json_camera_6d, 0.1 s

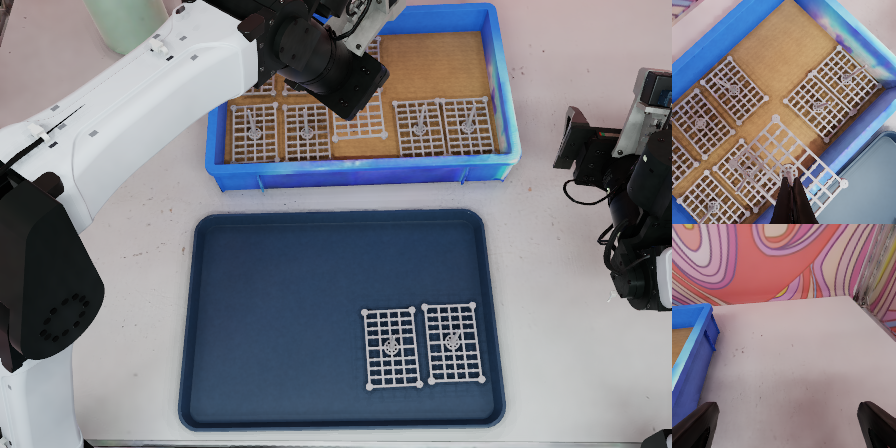R 337 -127 729, 13 -74 66, 99 12 -6, 96. L 22 -159 689, 38 1 93, 72 62 -30, 4. Camera 725, -3 -41 -91
{"right": {"position": [0.337, -0.127, 0.729], "rotation": [0.035, -0.665, -0.746, 0.991, 0.118, -0.058], "gripper": 0.096}, "left": {"position": [0.022, -0.159, 0.689], "rotation": [0.578, -0.783, -0.229, 0.725, 0.621, -0.297], "gripper": 0.004}}

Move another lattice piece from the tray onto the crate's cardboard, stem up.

{"right": {"position": [0.338, -0.127, 0.729], "rotation": [0.035, -0.664, -0.747, 0.991, 0.118, -0.059], "gripper": 0.096}, "left": {"position": [0.030, -0.164, 0.704], "rotation": [0.589, -0.780, -0.213, 0.716, 0.626, -0.310], "gripper": 0.000}}
